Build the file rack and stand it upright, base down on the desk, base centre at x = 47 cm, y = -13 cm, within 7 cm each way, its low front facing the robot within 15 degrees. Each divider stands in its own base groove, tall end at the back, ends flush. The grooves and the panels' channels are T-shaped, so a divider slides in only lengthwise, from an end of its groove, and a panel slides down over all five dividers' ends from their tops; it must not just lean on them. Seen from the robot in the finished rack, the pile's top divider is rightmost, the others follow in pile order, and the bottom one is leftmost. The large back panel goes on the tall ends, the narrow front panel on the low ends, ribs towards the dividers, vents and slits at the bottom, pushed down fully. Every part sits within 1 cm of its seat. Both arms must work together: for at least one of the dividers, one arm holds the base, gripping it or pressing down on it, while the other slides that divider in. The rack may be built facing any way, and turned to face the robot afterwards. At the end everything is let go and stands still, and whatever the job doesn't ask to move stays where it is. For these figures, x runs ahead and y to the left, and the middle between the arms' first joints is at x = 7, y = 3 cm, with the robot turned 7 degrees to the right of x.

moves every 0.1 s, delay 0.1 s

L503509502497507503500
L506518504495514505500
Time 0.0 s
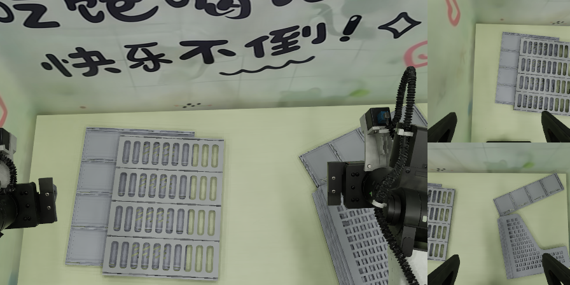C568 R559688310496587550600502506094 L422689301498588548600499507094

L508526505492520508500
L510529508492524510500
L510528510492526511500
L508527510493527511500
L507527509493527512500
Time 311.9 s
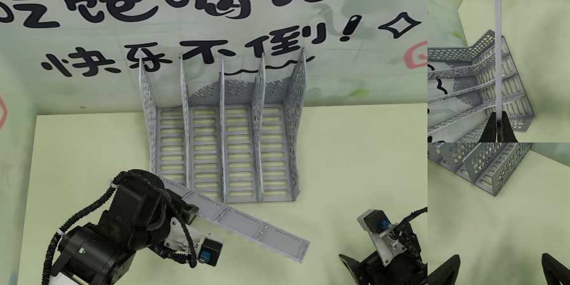C568 R569729288460573555582501557093 L490706298554575537472558423006

R495504499502500503500 L490508492474481511495
R496504499502500502500 L494512500474482511495
R498502499 L497515505473482511495
L500520513473482511495
L500522516474483511495
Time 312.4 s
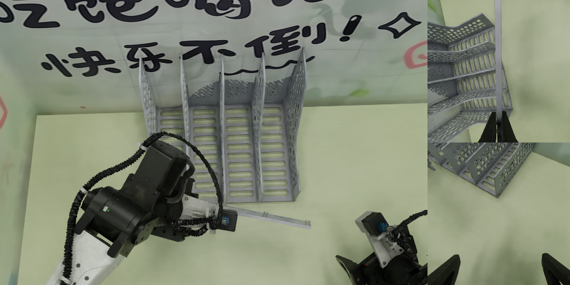C568 R568730288458571556582502558093 L492708302540588523484532407006

L497517509480486509495
L495516506483488508495
L492513505485489508495
L493512507485489507495
L493513506487491507495
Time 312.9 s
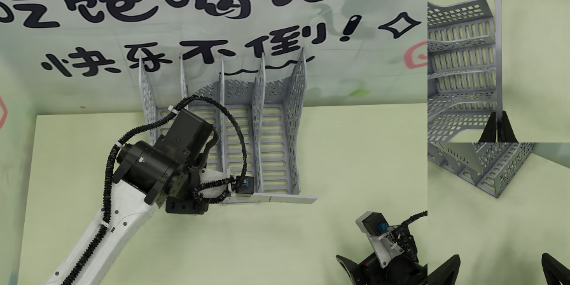C568 R568730288458571557582502558093 L495713309532594511495513401006

L491514500488492506495
L491513496490494505495
L491512497491494505495
L492512498491495505495
L493513499491495504495
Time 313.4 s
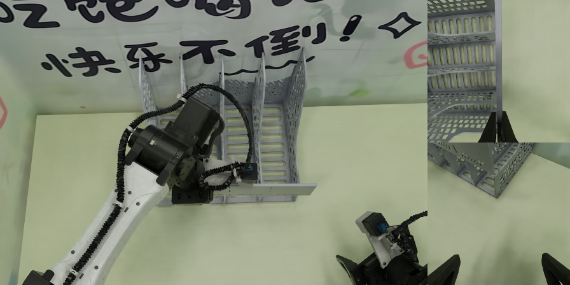C568 R568730288458571557582502558093 L496716312529596506500506400006

L493513499492495504495
L492510497493495504495
L493507496493496503495
L493506496494497503495
L492505496494497503495
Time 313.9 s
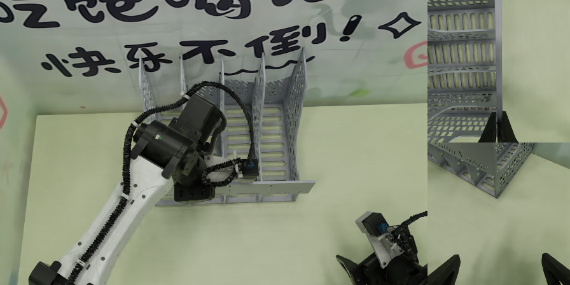C568 R568730288458571557582501558093 L496718313528596504502503400006

L492505495494497503495
L492505495494497503495
L493505495495498503495
L495503496496499502495
L498501497
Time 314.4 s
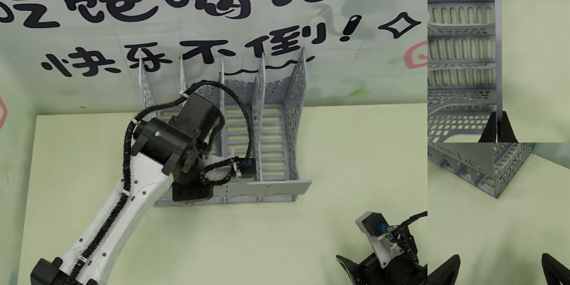C568 R568730288458571557582501558093 L494719312526597500504499400006

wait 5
L501502501
L501504502
L502506503
L502508504
L503510504
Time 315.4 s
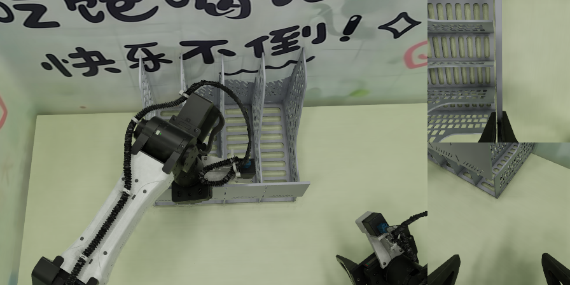C568 R568730288458571557582501558093 L494720312525597499504498400006

L503511505
L503510505
L502509503
L502509503
L502508503
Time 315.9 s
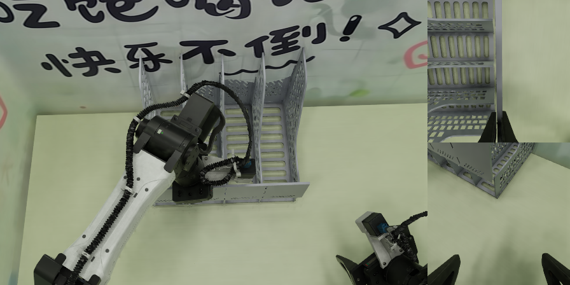C568 R568730288458571557582501558093 L494721312524597498504497400006

L502508503
L502507503
L502506503
L502503503
L501501502
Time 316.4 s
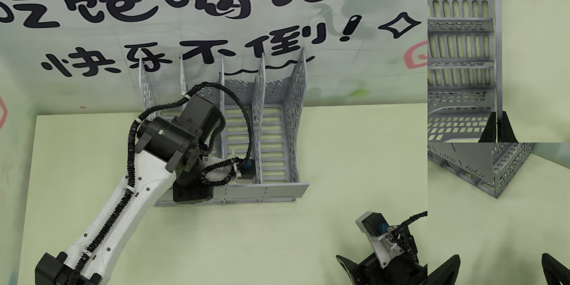C568 R568730288458571557582501558093 L494723312524597498504497400006

hold
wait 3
L500500500
L500500502
L500500503
L500499504
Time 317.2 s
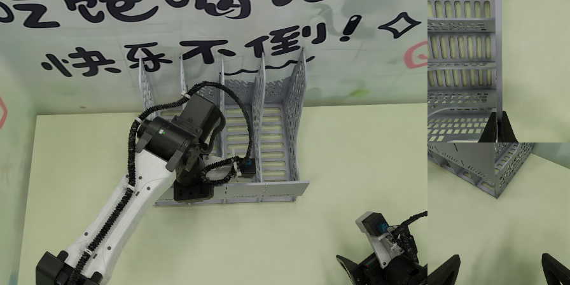C568 R568730288458571557582501558093 L494723313524597498505497400006

L501496505
L502494505
L502494506503500499495
L502493506503500499495
L502493507503500499495
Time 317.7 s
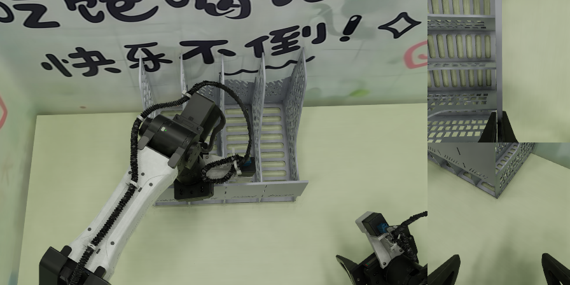C568 R568730288458571557582501558093 L494725314524597497505496400006

L501493508503501499495
L501493507503501499495
L501492507503501499495
L501491506503500499495
L501491506503500499495
L501491505503500499495
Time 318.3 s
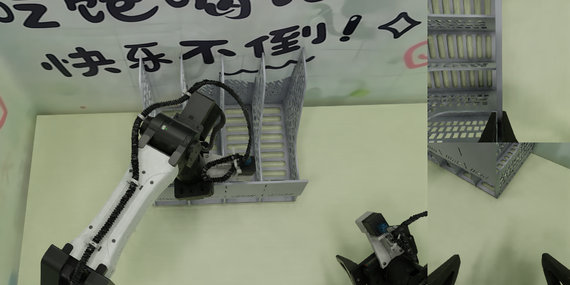C568 R568730288458571557582501558093 L494726314524597497505495400006

L501491505503500499495
L501493505503500499495
L500495504
L499497503
L499498502
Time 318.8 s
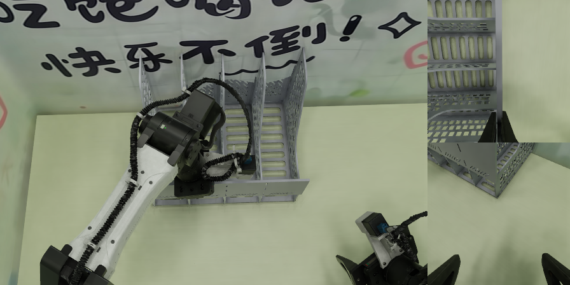C568 R568730288458571557582501558093 L495724315525597498504497400006

L499498502
L499499502
L500499502
L500499502
L500499502
L500499502
L500499502
L500499502
L500499502
L500499502
L500499502
L500499502
L500499502
L500499502
hold
L500502501
L500505501
L500507501
L500510500
L500512500
L500511500502500500495
L500510500
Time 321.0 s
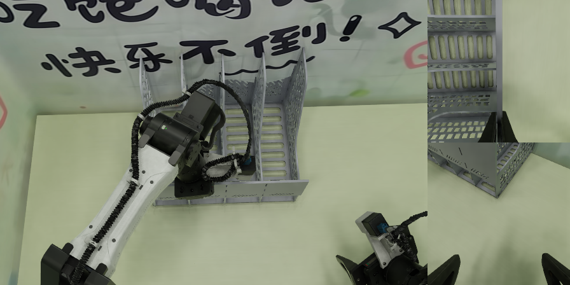C568 R568730288458571557582501558093 L495726315524597497504496400006

L500509499503500499495
L501507499503500499495
L501506499504500499495
L501504499504500499495
L501504499504500499495
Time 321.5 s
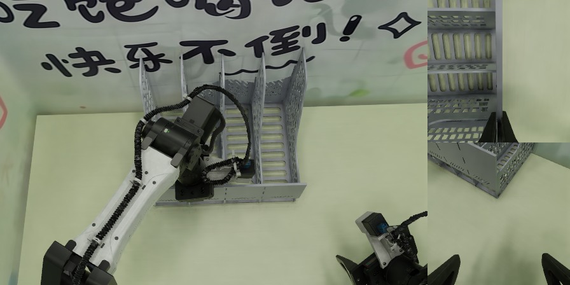C568 R568730288458571557582501558093 L494731315524597497504496400006

L501505499504500499495
L501506499504500500495
L501505499504500500495
L501505499504500500495
L501506499504500500495
